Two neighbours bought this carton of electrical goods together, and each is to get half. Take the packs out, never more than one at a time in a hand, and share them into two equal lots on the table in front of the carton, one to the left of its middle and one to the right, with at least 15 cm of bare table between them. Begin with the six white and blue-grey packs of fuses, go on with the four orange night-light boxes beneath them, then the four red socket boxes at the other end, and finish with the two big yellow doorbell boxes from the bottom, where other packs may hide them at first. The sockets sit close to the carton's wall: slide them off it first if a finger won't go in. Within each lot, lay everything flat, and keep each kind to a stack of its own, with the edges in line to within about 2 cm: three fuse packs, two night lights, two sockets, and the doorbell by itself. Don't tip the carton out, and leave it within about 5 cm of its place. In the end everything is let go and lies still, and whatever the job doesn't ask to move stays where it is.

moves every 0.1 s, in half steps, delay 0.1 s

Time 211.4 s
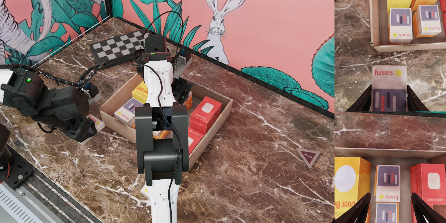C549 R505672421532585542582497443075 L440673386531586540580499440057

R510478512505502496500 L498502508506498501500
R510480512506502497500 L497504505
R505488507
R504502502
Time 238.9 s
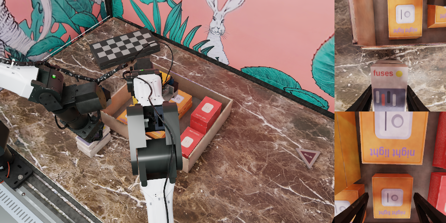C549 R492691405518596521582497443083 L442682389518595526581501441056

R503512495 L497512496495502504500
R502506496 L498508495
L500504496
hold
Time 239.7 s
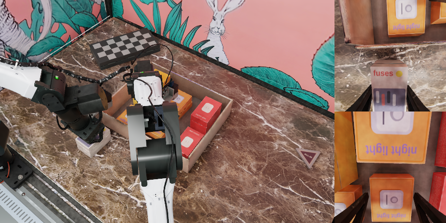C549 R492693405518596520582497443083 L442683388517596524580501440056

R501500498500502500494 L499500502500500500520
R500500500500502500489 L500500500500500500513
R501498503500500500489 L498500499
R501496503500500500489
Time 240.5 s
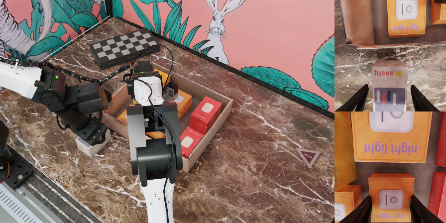C549 R492693404518596520582496443063 L442683388517596524580501440075

R501496503500502500489
R502498501500500500494
R502498501500500500494
R500498500502500501494
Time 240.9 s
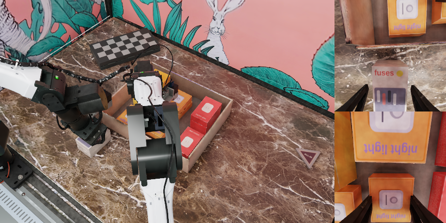C549 R492693404518596519582496443062 L441683388516596524580501440075

R499498502502500501504
R502482501
R500464500
R500416500
R501370503
R505352460 L500484500
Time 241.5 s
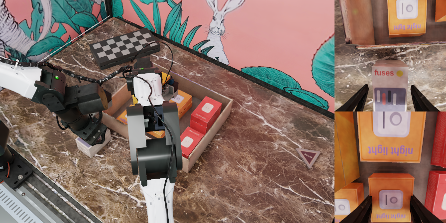C549 R492688405518596519582496443062 L441683388516596524580501440075

R512358409500502500500 L500470500
R521404341494504499500 L508430511
R524432314496504500500 L519394524
R517458310 L548396571506498492500
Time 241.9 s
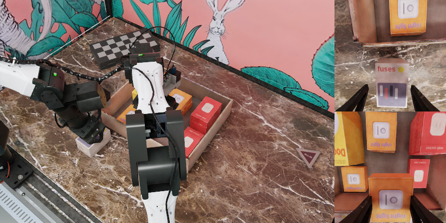C549 R494672392518597518582495443062 L441679389516596523580502440075

R508470323507504499500 L558424608511498492500
R484478338511506501500 L576468626513498498500
R466482342513508500500 L597494624514502499500
R436488351511510501500 L634496605514504494500
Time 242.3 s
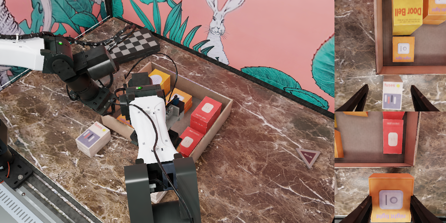C549 R494668360519597516582493443062 L451669405518594528583501444075

R419494353509512500500 L660486591518504487500
R422526370504514500500 L676478573520502483500
R436558382501520498500 L678480561519500485500
R475572423499524497500 L667486548520496488500
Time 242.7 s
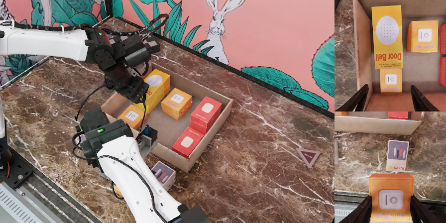C549 R478669338517596520585496447062 L474670418522592532582501442075

R496566464504522497500 L658492536519496490500
R509536496509520500500 L610502522514494496500
R508518506509512500500 L572506518510494498500
R508506506507508499500 L529504513506492501500
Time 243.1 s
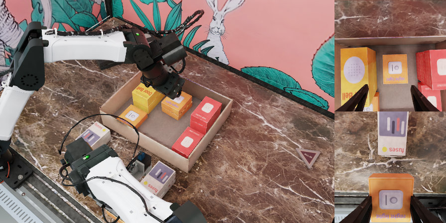C549 R475677331519597517581495441062 L499670423528589537581500441075

R511506501505506498500 L512498511506494501500
R513506498502506496500 L507494508504494500500
R514506496502504496500 L509492509505494498500
R512504495 L511494508505496498500
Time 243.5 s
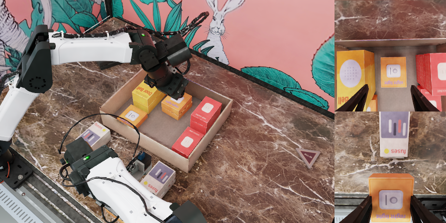C549 R475678332519596519580497440062 L500671423526589537581501442075

R509502496 L510496507505496498500
R504498500 L508498506505496498500
R502496501 L505498503
L506498501
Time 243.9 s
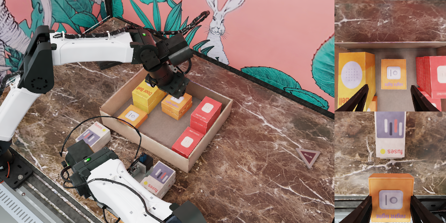C549 R476679331520596519579495439062 L500670424526588539582502443075

L504498500
hold
hold
hold
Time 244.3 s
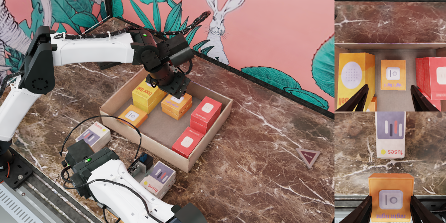C549 R476678331520596520579496439062 L501670424526588540583502444075

R501524503 L510518503498500499508
R503548506 L520536506498500499508
R505570507 L526558507
R501578512 L528570508
R494562515 L521556507
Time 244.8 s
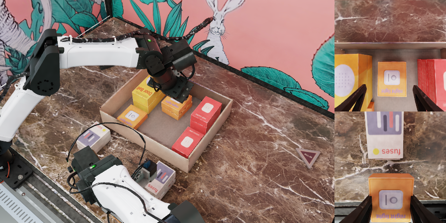C549 R478685330521596518578495438062 L503676425524588540583503444083

R489542517 L513542505
R486526518504496505500 L504536502
R489524512 L500536500
R493520505 L498530499
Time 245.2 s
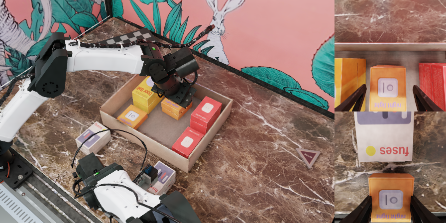C549 R478692332520596520578497438063 L505682425526588541583502444083

R496514503 L498522499
R496508503 L497518501
R497508501 L494520499
R498508499 L492520498
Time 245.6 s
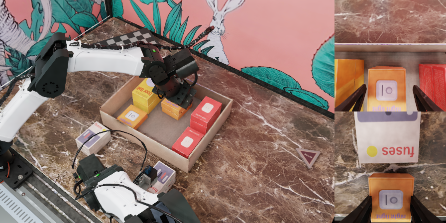C549 R477693333519596521578498438063 L506683426527587541583501444083

R498508499 L492522498
R498506499 L494516499
R498504499 L498510499
L500504500
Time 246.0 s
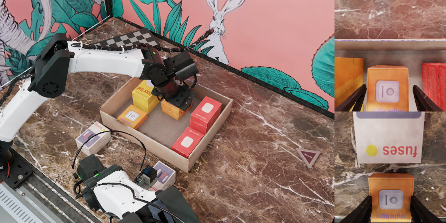C549 R478694332520596520579496439063 L505685425526588541583502444083

hold
hold
hold
R498500499498500499522 L499502497500500500494
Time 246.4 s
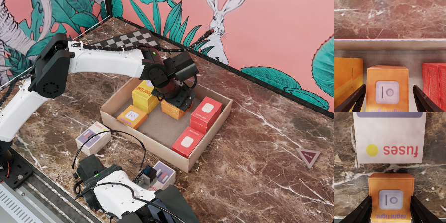C549 R478694332520596520579496439063 L505685425526588540583502444083

R498500499500500500522 L499502497500500500494
R496500500499500502514 L498500499500500500489
R496498500 L502496501500498500489
R496498500 L502496501501500498489
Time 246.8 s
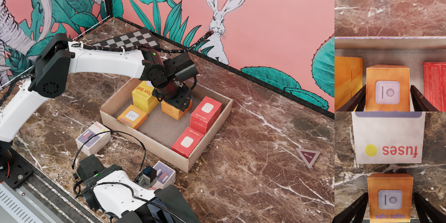C549 R478694332521596520579495439083 L505686425525588540583502444071

L502496501501500498489
L502496501500500500489
L502496501500500500489
L502496501501500498489
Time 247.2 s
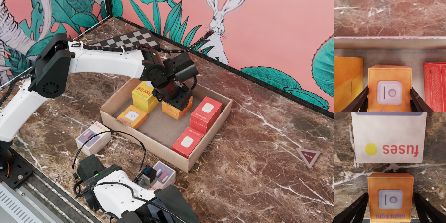C549 R478694332520596519579496439083 L505686425525588540583502444063

L502496501501500498489
L502496501501500498494
L502496501500500500494
L502496501500500500494
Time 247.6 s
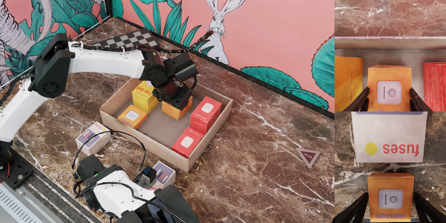C549 R477694332520596519579496439083 L505686425525588540583502444062

L502496501500500500504
L502478501
L502462501
R500484500 L495416497
R500470500 L488378493
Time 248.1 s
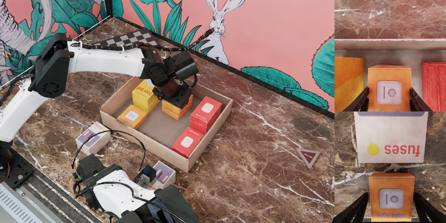C549 R477694333520596520579496439083 L505683425526588540583502444062

R500426500 L434384467
R505392496 L383398443
R524374519500500496500 L337432418
R547380539498500490500 L343440412503502495500
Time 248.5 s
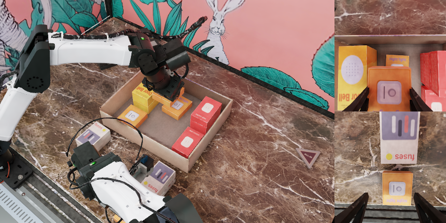C549 R475682336517596524579501439083 L493672421522590539583504444062

R579426573498498483500 L358454413505502487500
R592468599500494479500 L365468417506502485500
R591502623501488478500 L370474413507500488500
R581508642507484479500 L370476408508500489500
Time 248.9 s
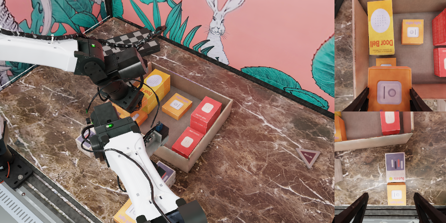C549 R486668349521595524576500435083 L466667405523590537581503441062

R565498663517482482500 L372478400507498490500
R557490675521484482500 L366486398506496494500
R548490682523486483500 L364494394505494498500
R545492684522488484500 L358504393506492501500
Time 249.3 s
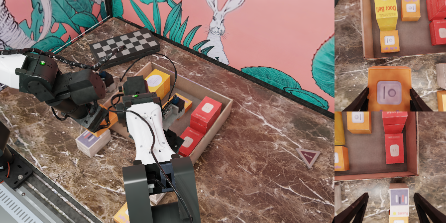C549 R497670373526593528578497438083 L447664385531588536578498437062

R539494683520490483500 L365534408509488505500
R535492682520492483500 L373560428509482505500
R531494673520492483500 L409572475511478506500
R530498661520494483500 L446564508510478503500
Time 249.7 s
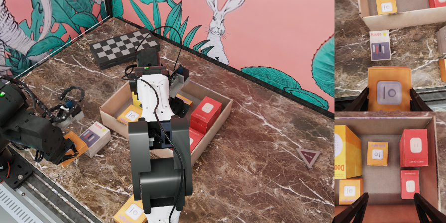C549 R502670402529589537580498441083 L429670365531589534574499433062

R528504619515496485500 L479534527510480498500
R523508585508498489500 L492514523509488496500
R516506542505498491500 L496502520509492496500
R514502521502500492500 L492502523512496499500
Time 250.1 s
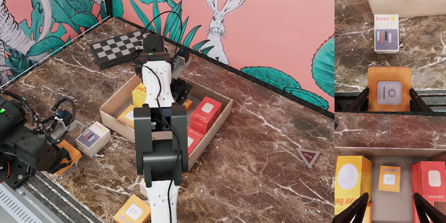C549 R504671421531585543582499443083 L426676364529589535579499439062

R512502507501500494500 L488502523512496502500
R512500507501502494500 L487502525512498502500
R512500507501502494500 L487502520510498503500
R512502507501502494500 L489500517508498502500
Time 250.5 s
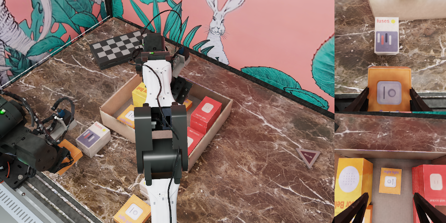C549 R504671422531584543582498443083 L426676365530588538580499440062

R511504506 L493498510
R507506504 L494498506
R503502504 L496500503
R500498504
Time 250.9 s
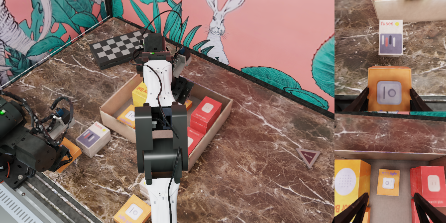C549 R506672422534584543582496443083 L425676367529587540580501440062

R500496504
R498496504
R498496504
R498496504
hold
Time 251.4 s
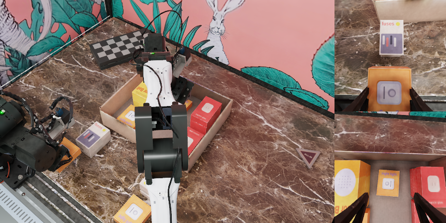C549 R506672422534584543582496443083 L425676367529587540580501440062

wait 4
R505500498508508511500 L502518501
R511500497516516522500 L504536502
R509502496512514520500 L507558504
R505494491509510516500 L514570503
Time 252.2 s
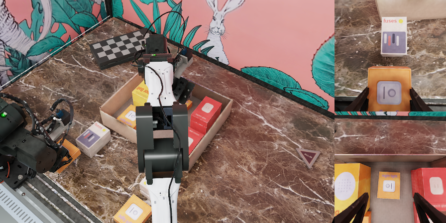C549 R507674423533584544580500440083 L424679368527587541581503441062

R494470499512504511500 L520560497
R490470497509502509500 L524544493496504495500
R489472492507500508500 L527526487495506493500
R490472490505500507500 L522522489494504494500
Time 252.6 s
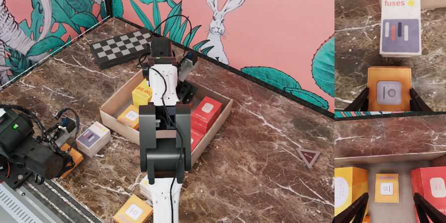C549 R509675423533584544577503437083 L424689369526587542581504442062

R491476491505500507500 L514520491496504495500
R493482496 L511520492
R496496498 L509514491
R498506499 L509508491
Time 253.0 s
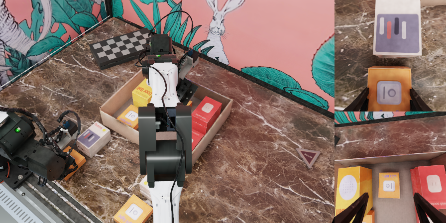C549 R508671422530583547577508437083 L425691369528587541581502442062

R499510497 L508504493
R501510498 L506504494
R501508498 L506504494
R500504500 L505504496
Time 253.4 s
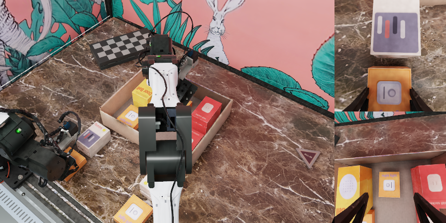C549 R508671422529583546577508437083 L425692369529587541581501441062

L505504496
L502502496
L501502498
L499502497
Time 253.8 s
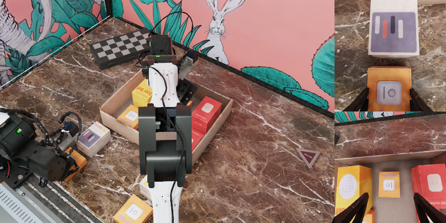C549 R508671422529584546577508437083 L426692369529587541580501440062

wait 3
R500526509497498501500
R500550518495498502500
R498586529492498502500
R497618535488498505500
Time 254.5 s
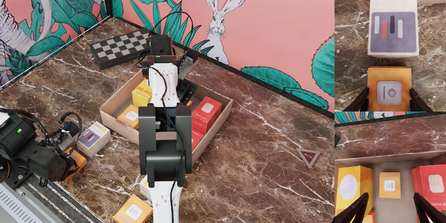C549 R507673423529583547577508437083 L426692369529587541580502440062

R497608528491498504500
R499578520
R501542516
R501536512
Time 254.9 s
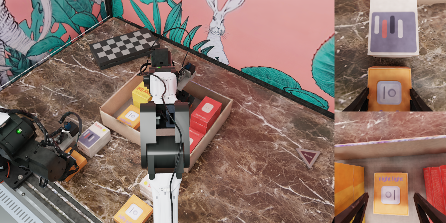C549 R506687426528586543577506437083 L426692369529587541580502440062

R503538504
R503534499
R503530499
R503530499
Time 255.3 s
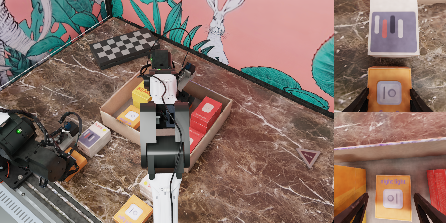C549 R506688427527585545577508437083 L426692369529587541580502440062

R503530499
R503530499
R503528499
R503528499
R501526498
R500522496
